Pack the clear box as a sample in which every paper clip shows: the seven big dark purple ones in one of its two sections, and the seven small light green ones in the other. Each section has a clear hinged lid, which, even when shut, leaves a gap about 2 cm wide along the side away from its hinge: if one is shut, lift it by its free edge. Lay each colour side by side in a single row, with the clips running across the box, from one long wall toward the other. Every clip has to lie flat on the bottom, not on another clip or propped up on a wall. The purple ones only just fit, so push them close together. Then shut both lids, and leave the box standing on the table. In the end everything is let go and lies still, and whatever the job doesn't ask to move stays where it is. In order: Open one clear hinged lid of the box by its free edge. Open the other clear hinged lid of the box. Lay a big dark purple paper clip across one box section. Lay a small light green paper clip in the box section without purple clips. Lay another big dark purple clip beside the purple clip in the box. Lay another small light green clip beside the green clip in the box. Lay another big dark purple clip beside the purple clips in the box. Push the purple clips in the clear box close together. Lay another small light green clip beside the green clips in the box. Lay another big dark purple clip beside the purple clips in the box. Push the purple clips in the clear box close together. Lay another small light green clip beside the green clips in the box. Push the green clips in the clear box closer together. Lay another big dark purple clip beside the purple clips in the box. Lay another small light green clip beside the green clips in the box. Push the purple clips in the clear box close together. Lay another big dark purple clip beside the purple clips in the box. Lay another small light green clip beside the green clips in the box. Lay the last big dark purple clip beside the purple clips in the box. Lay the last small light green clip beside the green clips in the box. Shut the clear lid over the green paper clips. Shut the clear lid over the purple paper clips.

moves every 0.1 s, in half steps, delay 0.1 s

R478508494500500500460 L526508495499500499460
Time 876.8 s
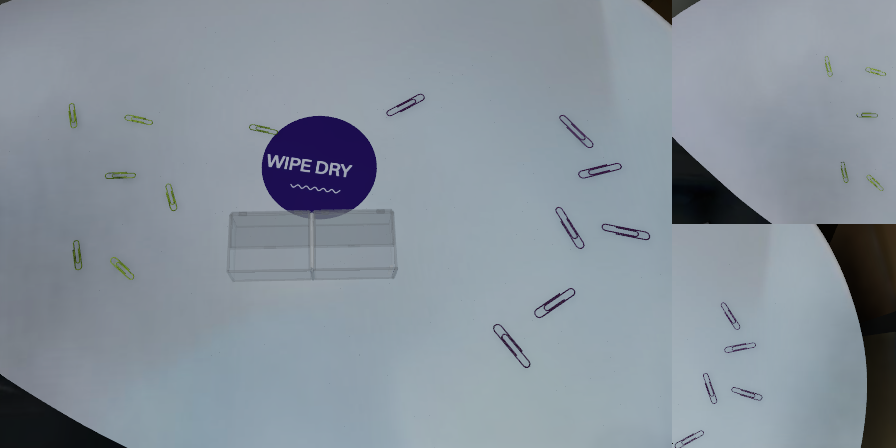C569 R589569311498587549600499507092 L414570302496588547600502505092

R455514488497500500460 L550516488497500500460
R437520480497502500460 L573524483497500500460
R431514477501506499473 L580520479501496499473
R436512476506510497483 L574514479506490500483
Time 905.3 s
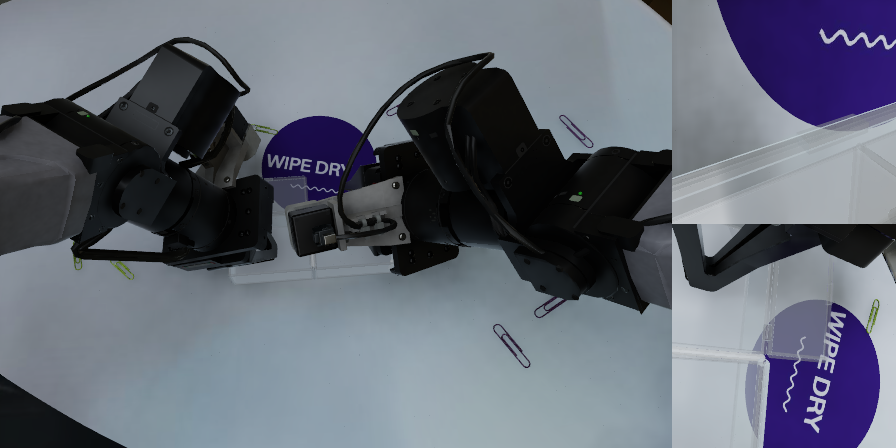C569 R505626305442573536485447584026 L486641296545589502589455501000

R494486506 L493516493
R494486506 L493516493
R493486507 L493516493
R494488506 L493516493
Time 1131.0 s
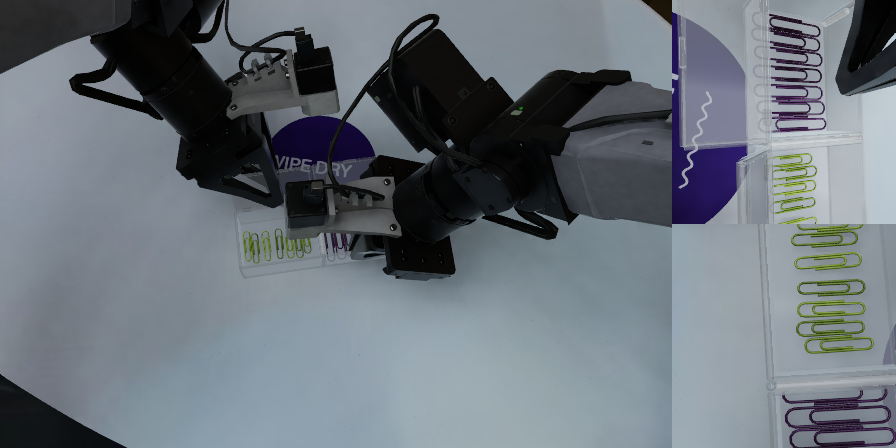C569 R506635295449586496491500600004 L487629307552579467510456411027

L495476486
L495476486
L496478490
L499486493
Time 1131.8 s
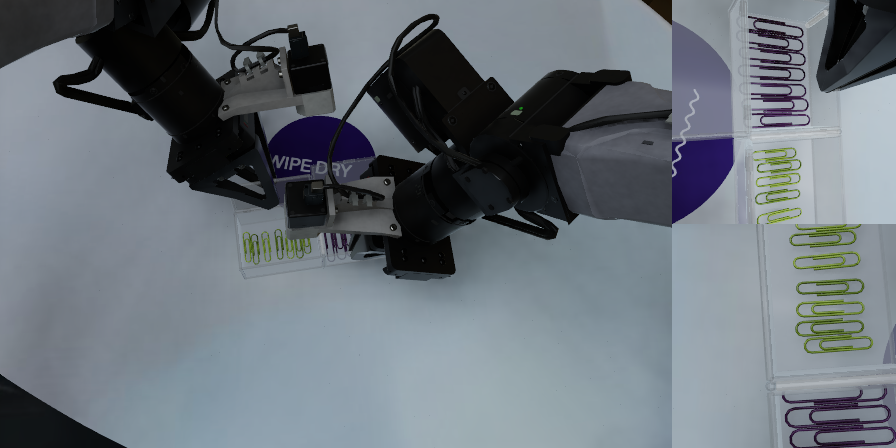C569 R506635295449586496491500600004 L486625305553579469510458410027

hold
L503500492
L503500483
L505502476
L509500475
L512502480504500496500
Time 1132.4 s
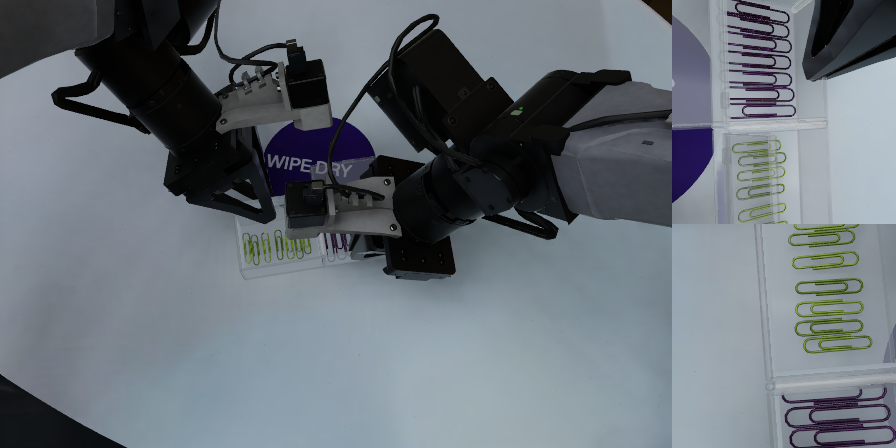C569 R506635295449586495491500600004 L485626301551579466511455412027

L513508488509500495500
L516514496509498495500
L516518502510498493500
L515512510512500492500
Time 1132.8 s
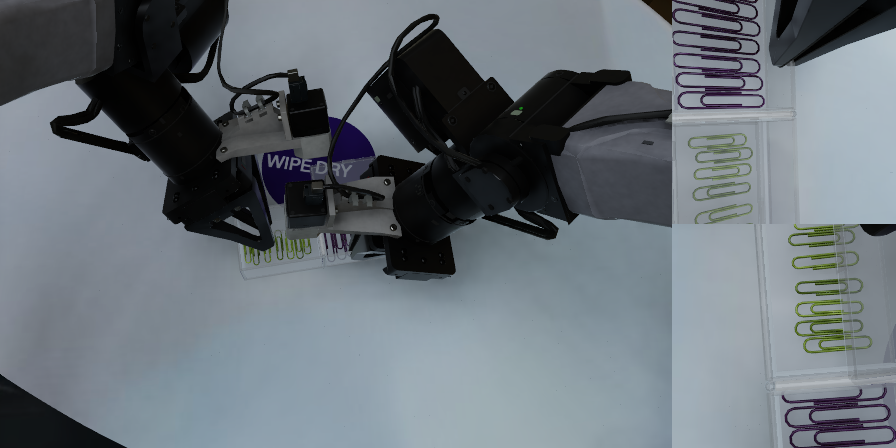C569 R506635295449586495491500600004 L485628296550578464512453413027

L515510516512500492500
L515508519513500493500
L515512516513500493500
L514516514510500493500
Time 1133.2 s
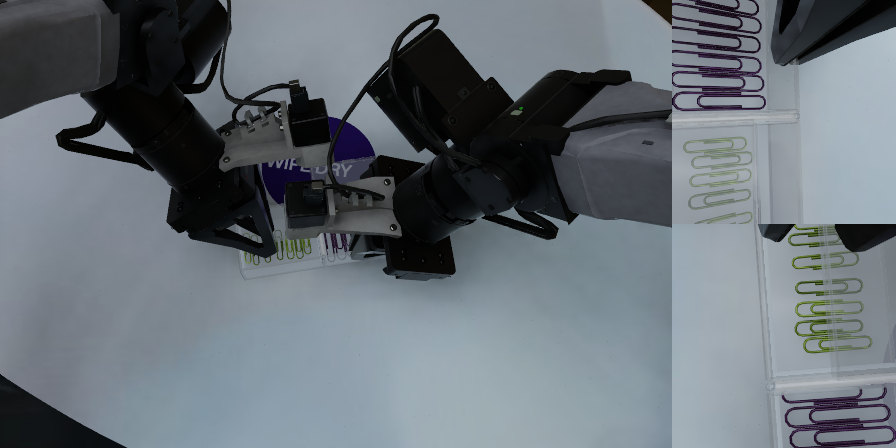C569 R506635295449586495491500600004 L485630295551578465512453413027

L512516516510500493500
L512516516510500496500
L510516516510502496500
L508516517511502497500
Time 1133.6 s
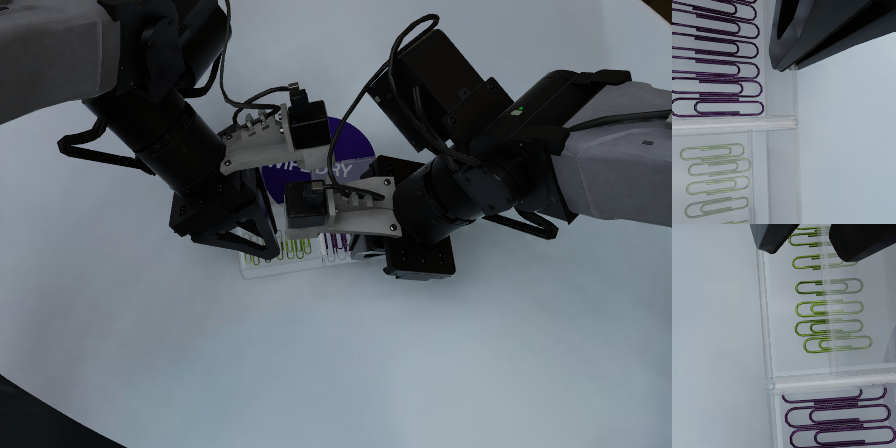C569 R506635295449586495491500600004 L486631295553577465511453413027

L508516517511502497500
L508516517510502499500
L507516516510502499500
L507516516510502499500
L505516514508500500500
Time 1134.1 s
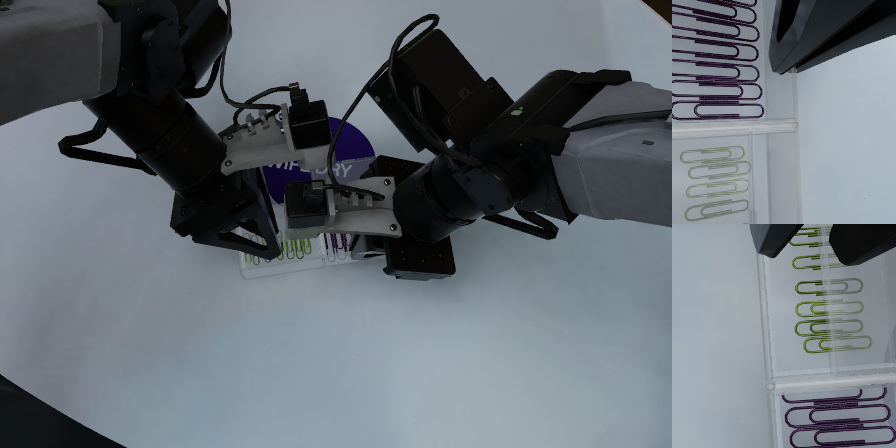C569 R506635295449586495491500600004 L487631295553577465511453412027

L504514513508500500500
L501514513507502502500
L500514511508502503500
L500514511506502503500
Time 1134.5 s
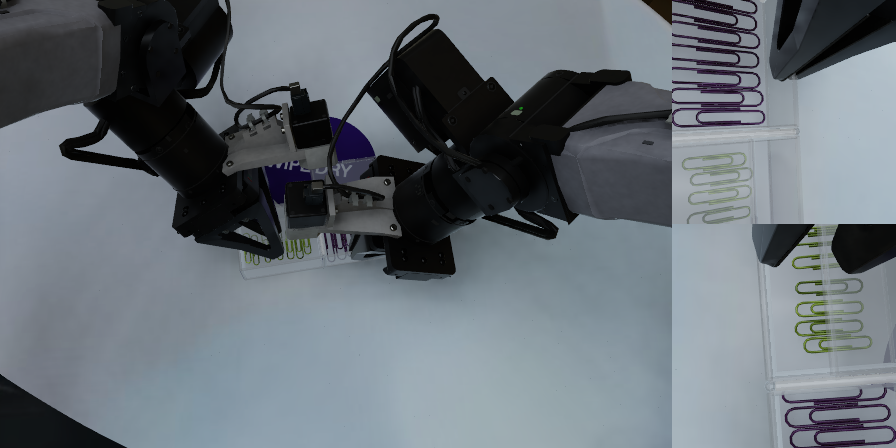C569 R506635295449586495491500600004 L487631295554577466510454412027

L500514511506500503500
L500514511506500503500
L498514510506500503500
L498514510506500503500
L498514510506500503500
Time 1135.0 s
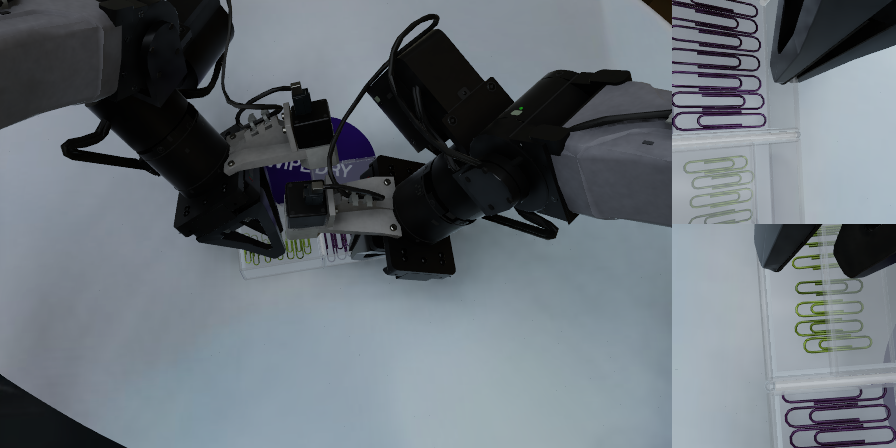C569 R506635295449586495491500600004 L487631295555577466510454412027

L497514511504500504500
L496514510504502504500
R500500500 L495494518504502504500
R499498501 L495472527504500504500
L493448545506500503500
L490428554
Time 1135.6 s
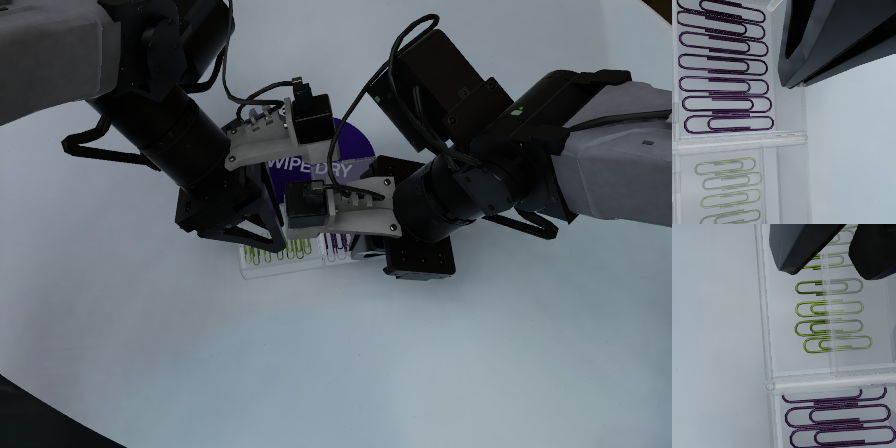C569 R506635295449586495491500600004 L488629298555578469510457410027

L486432541496502504500
L478462515488500508500
L475488494484500510500
L476500484483500508500
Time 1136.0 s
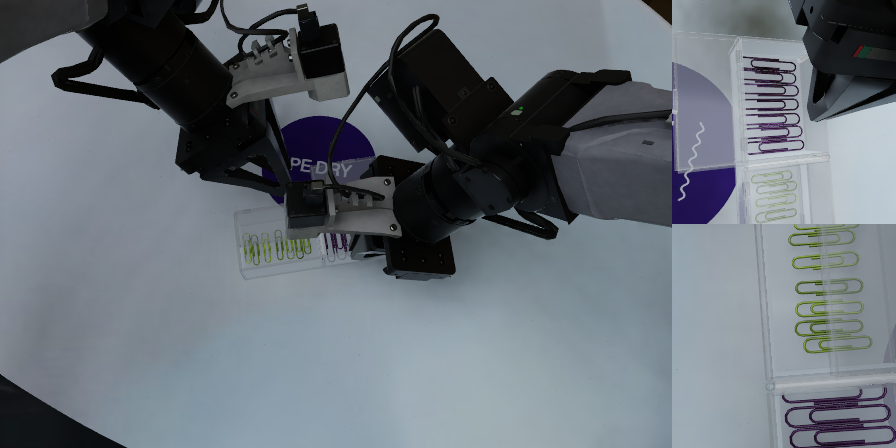C569 R506635295449586495491500600004 L490620306556579473509462408027

L482498490487500507500
L483496494490500504500
R500500500501500499508 L485496495490500504500
R500498500500500500508 L486496497493500504500
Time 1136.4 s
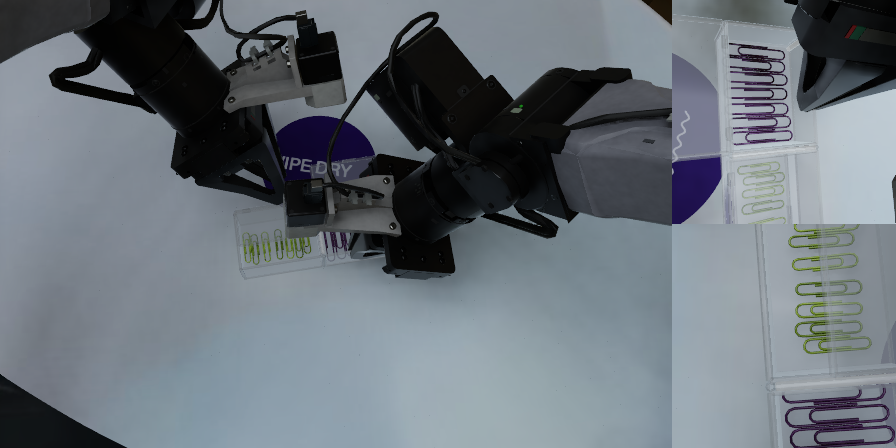C569 R506635295449586496491500600006 L488620305554579470509459409027

R500488500500500500509 L490496496494500503500
R501478499500500500505 L494496494
R501456499 L497498497
R503436497
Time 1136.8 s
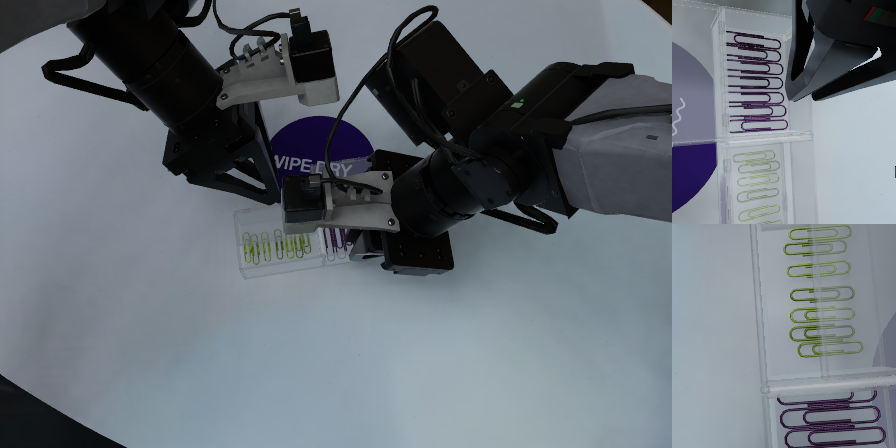C569 R506633296449586496491499600016 L487620304553578468510457410027

R503424497
R506422494
R534438498489506497540 L475486499508506500474
R562454504480510497540 L448472497516510502474
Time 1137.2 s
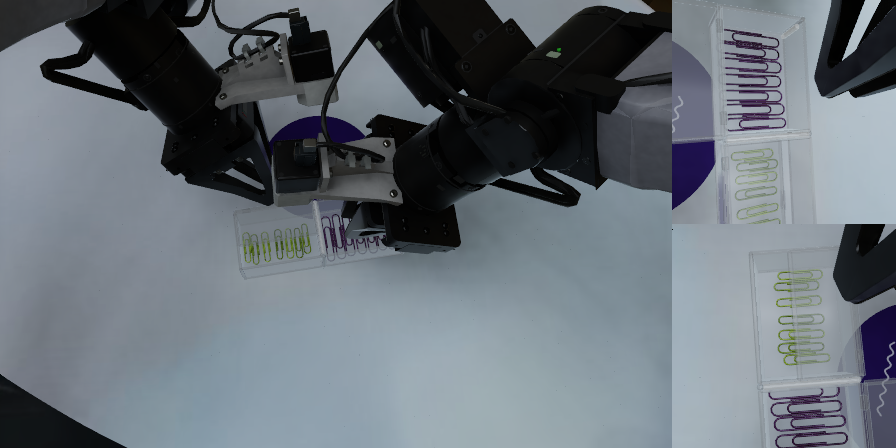C569 R505620298447585498491497600025 L486620304553578468509457410018

R576468507473512498535 L434462494520514503491
R576478516467512501515 L425458488527520505500
R566482520463510505508 L423456480534526506500
R542492509470504506500 L443468477527522505500
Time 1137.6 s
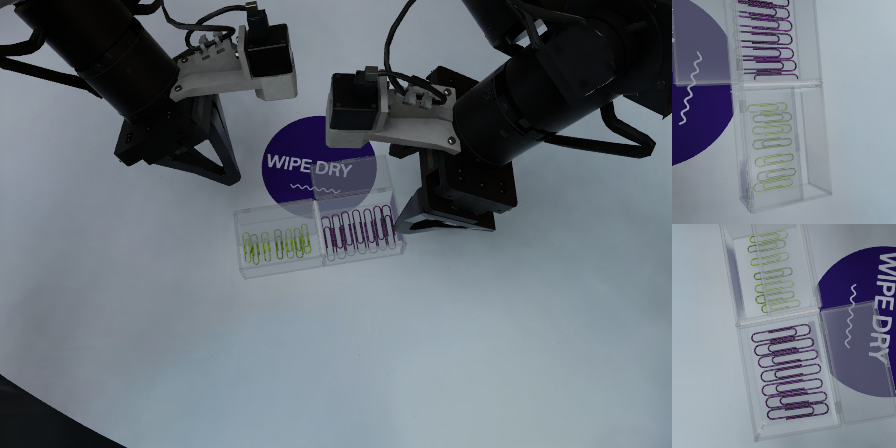C569 R516613304448585497502505600069 L477617306550582471506464407000

R527508513463504505500 L453482473525524506500
R515522513457504505500 L462494475525526509500
R494520525452508505500 L482496476529530511500
R482518534450514506500 L499492482535530511500
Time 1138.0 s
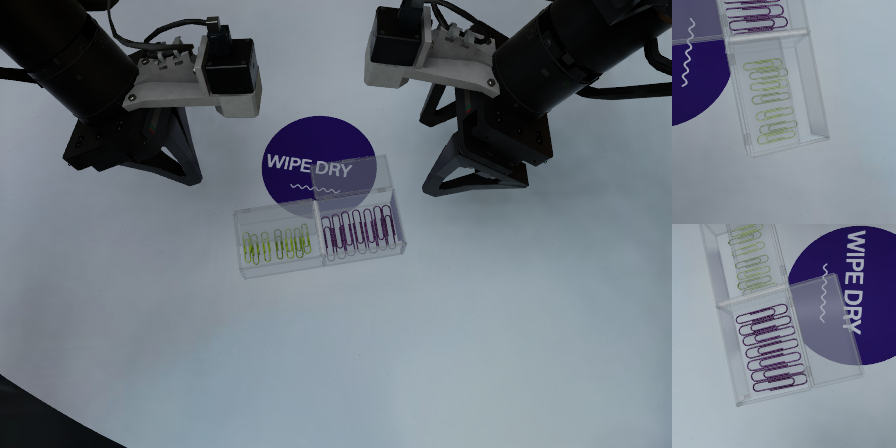C569 R521611311446583491508516598070 L470615304544586476496475403000

R454518527450514506500 L529496489532532505500
R436522520449516504500 L555502494530534499500
R445524506453512503500 L552506500524526496500
R445534492458512502500 L551522507523520495500
